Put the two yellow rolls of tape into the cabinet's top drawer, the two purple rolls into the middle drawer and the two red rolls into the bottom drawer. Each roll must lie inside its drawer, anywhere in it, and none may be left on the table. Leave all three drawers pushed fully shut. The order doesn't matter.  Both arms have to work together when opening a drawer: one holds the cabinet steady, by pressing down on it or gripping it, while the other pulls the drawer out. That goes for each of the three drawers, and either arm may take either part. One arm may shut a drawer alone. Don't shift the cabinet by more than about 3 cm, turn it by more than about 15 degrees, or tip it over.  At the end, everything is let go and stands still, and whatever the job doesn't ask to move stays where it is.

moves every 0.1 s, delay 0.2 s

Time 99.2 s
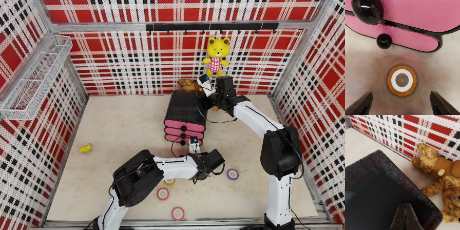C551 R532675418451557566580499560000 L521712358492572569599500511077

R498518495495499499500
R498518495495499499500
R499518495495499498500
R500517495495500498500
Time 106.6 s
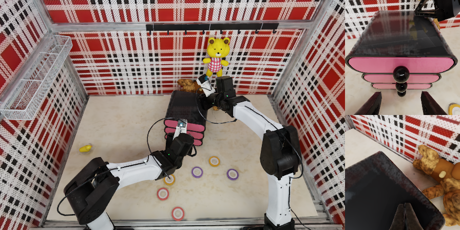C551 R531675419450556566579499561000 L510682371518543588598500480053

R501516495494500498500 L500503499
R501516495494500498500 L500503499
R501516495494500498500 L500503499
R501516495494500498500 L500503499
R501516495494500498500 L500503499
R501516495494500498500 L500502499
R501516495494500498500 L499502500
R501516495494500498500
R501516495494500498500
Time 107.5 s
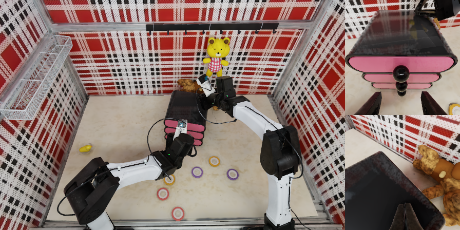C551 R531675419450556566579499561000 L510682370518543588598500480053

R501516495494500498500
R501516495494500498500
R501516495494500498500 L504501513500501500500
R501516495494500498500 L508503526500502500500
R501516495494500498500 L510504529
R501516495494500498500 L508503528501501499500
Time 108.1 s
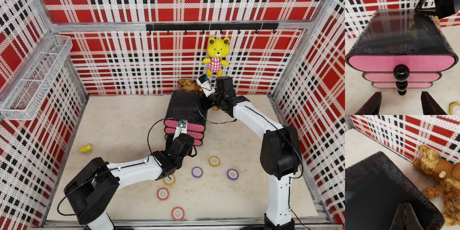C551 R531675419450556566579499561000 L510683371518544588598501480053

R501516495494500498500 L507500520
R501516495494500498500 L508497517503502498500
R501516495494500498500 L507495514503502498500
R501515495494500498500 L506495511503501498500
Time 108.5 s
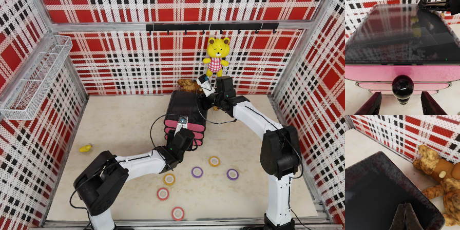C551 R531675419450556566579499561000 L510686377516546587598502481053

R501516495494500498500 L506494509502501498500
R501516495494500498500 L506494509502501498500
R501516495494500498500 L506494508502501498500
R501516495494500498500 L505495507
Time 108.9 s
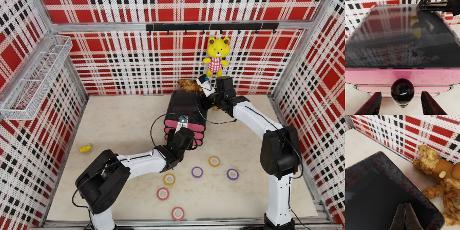C551 R531675419450556566579499561000 L511686378517546587598501481053

R501516495494500498500 L504497506502501499463
R501516495494500498500 L502497504501501499463
R501516495494500498500 L501497503501501499480
R501516495494500498500 L502498502501501499488
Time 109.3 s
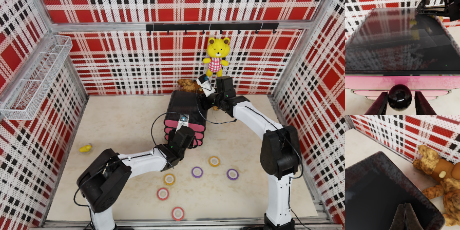C551 R531675419450556566579499561000 L512686380517545588598501480032

R501516495494500498500 L501497502501501500488
R501516495494500498500 L501497502501501500488
R501516495494500498500 L495497486501499499490
R501516495494500498500 L488497470501498499490
R501516494494500498500 L483498449501497499490
R501515495494500498500 L478499435500496500490
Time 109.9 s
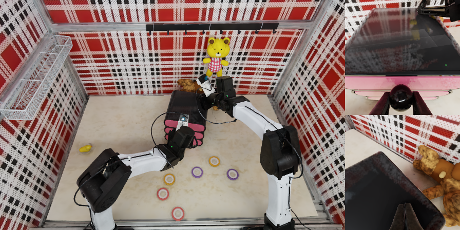C551 R531675419450556566579499561000 L511686379518544588598501480028

R502516495494500498500 L479498432500496500490
R502515495494500498500 L480498434500496500490
R502515495494500498500 L486497446500498500490
R502515495494501498500 L491496458500500500490
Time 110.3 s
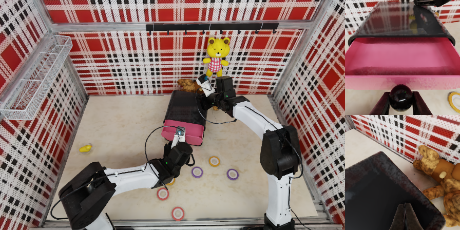C551 R531675419449556566579499561000 L508686364518544588598500480028

R502515495494501498500 L494496475500500500525
R502515495494501498500 L495496484500500500525
R502515495494501498500 L495497489500499500517
R502515495494501498500 L492500492
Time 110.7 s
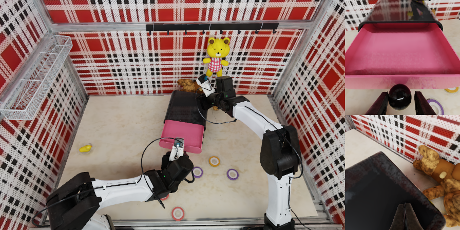C551 R531675419449556566579499562000 L506685351518544588598500479035

R502515495494501498500 L492501492
R502515495494501498500 L492501492
R503504492493501497500 L491507484495503503500
R503493490491501497500 L489513477491507504500
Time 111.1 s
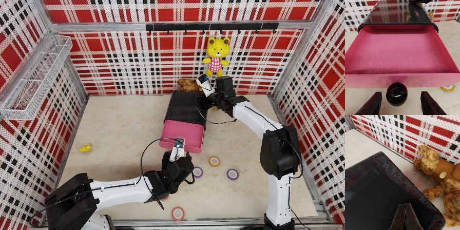C551 R531675419449556566579499562000 L507684350520543588598500478052

R504481490491501497500 L486532468483517507500
R504469492494501498500 L485550461476526509500
R507457494499502499500 L480565459472530513524
R509446497504504501500 L476570460471531515524
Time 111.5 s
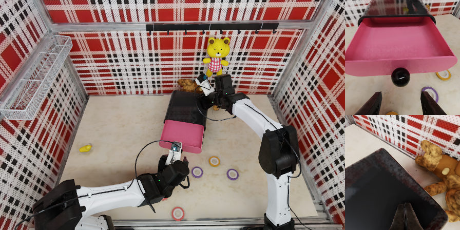C551 R530676417451562561579502562000 L504686343526550583596499471052

R520445487508509502500 L479557469476524513513
R530445477512514502500 L482544478482517510500
R542454457512518502500 L492525486489512506500
R550463447511522501500 L497515490494508503500
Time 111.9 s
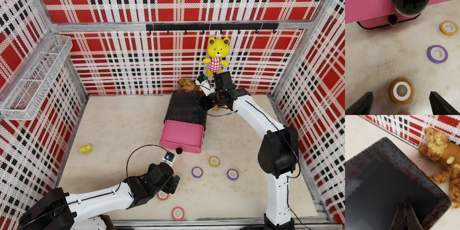C551 R532676411454570555580505560000 L495704335534572561587500451076

R551473446511523501540 L500510492496506502500
R549472452513523502540 L499509494497504502500
R539469460516519503540 L498508495497503502500
R532469464517516504537 L498508496497503502500
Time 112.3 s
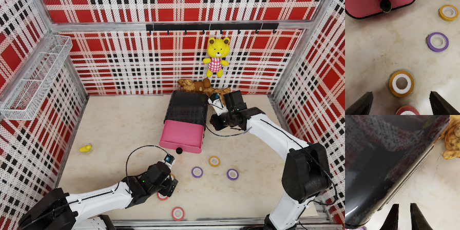C551 R546683389468579553588503548015 L494707333536576555584500446076

R514484472514508503529 L497507497498502502500
R499500478510502502511 L497506498
R485513487507496502500 L498504498
R479520492505494502500 L499502500
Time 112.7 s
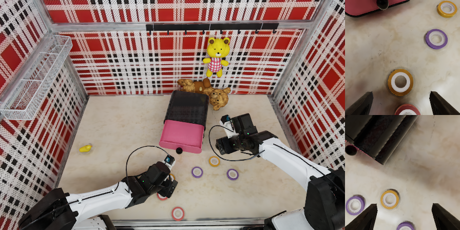C551 R557693365480585549593501537075 L494707332537577553583499444076

R478511502507495503500
R478504510509496503500
R482484523514499506500
R485471532518501508500
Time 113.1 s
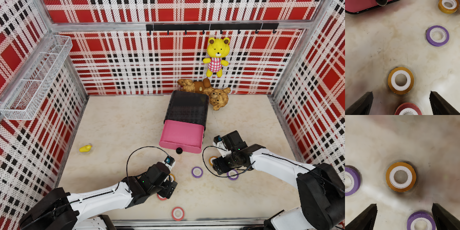C551 R555713349483593532589501545075 L493709331536578552582500443076

R488464536519503509500
R488463536519503509500
R489464534519503509500
R489464534519503509500
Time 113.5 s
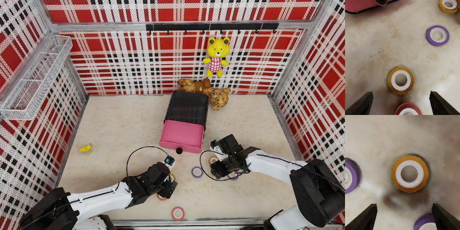C551 R553717346484595527588501548075 L493709331536578552582500443076

R490465532517503508500
R491470527514502507500
R493479520510502505500
R495486515507501503500
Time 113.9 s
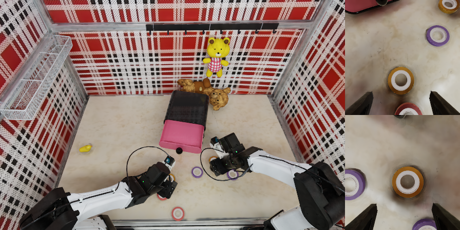C551 R552713350480591535588501548075 L493709331536578552582500443076

R497492508504501502500
R499496504
R500498502
hold
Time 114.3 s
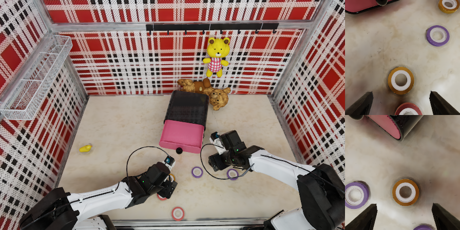C551 R550709354478588542588500547075 L493709331536578552582500443076

hold
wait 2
R497511505501499500500 L506509507501500498500
R495522511502499501500 L512519514503500496500
R495531510 L512526514502500497500
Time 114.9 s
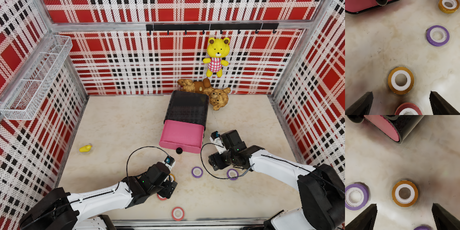C551 R550709355477587543589500546075 L493709331536578552582500443076

R499538505 L510526511502501497500
R502534498497499498500 L510516509503502497500
R502529496497499498500 L508511507502502497500
R504528490495499497500 L502512500500502499500
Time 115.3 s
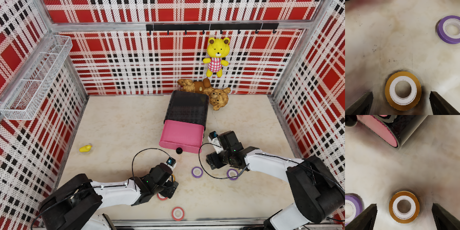C551 R549715359476586545589500546075 L494719334533579551583501445076

R508531483492499496500 L497515494498502501500
R508528482492499496500 L496513492497502502500
R507523484493499496500 L495513491496502503500
R506518487495499497500 L494513490496502503500
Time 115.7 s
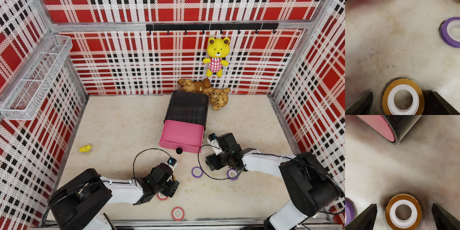C551 R549718359477586545589500546075 L495721336534578553583500445076

R505517488495499497500 L494513490496502503500
R503512491496499498461 L496508493497502502461
R502507494498499499461 L498503495498501501461
R501506495498499499480 L498503495498501501479
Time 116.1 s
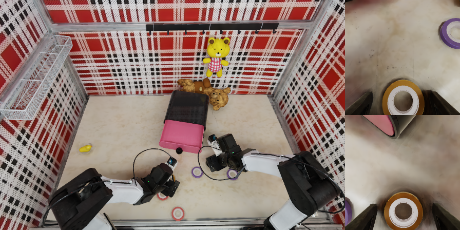C551 R549720358478587543589500546066 L495721337535577553583500445067

R501506495498499499486 L498504495498501501486
R502506495498499499486 L498504495498501501486
R502506495498499499486 L498504495498501501486
R504493490497499498490 L490493488496500504490
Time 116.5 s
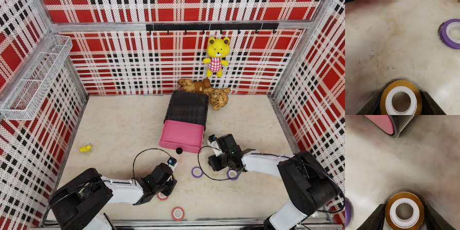C551 R549720358478588543589500546051 L495721337535577553583500445051

R507480486496499497490 L483482482495500506490
R505466489498499498490 L479458481497497505490
R501456497502499501490 L481436487501494502490
R499466502503499501490 L486422496505490499490
R500483499 L486419502506487498490
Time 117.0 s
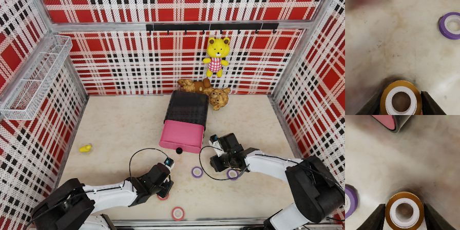C551 R551717355479589541589500546051 L491717333532580551583501445051

R501496497 L487425510505482499490
R501498497 L489428517505479499490
R500497499 L499434531503476500490
R499496500 L506441541502473500490
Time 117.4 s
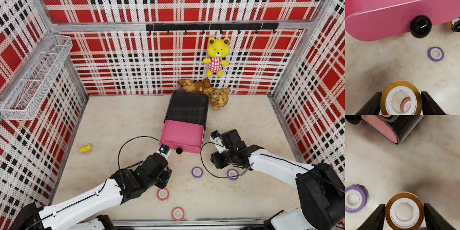C551 R550709356478587543589500546051 L490687335530573561589500455051

R499496501 L513459550496473502490
R498495502 L515473552492474503490
R498495502 L514493554485478503490
R499497502 L513508552480482503490
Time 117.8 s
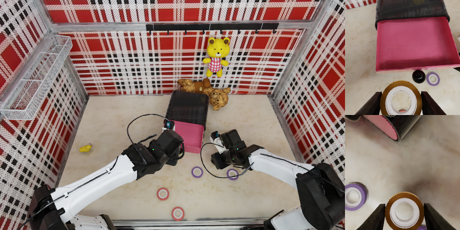C551 R551710355478588542589500546051 L495670347518573566596501473051

R500498501 L508516542482487501490
L507516532485492500490
L502509512491496499490
L502499503496498499490
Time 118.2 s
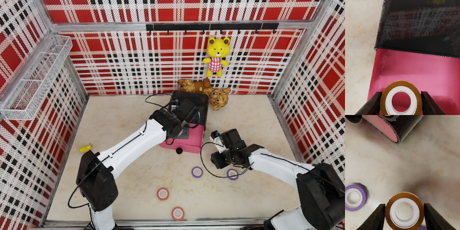C551 R550709356478588542589500546051 L502671368503583555600501494051

L501494497
L502492499
L503492500
L503493500
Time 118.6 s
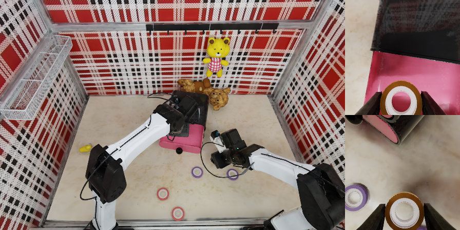C551 R550708356478588543589500546051 L502675371500588548600502496051

L502495501
L501497501
hold
hold
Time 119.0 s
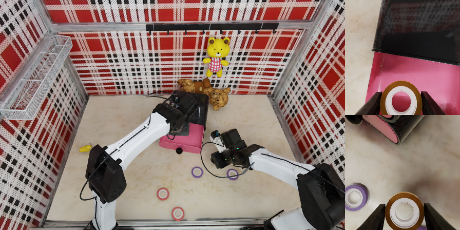C551 R550708356478588543589500546051 L502673371500587549600501497051

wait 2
L502512507501501499490
L504524513502501498490
L504532514
L502534513500501500490
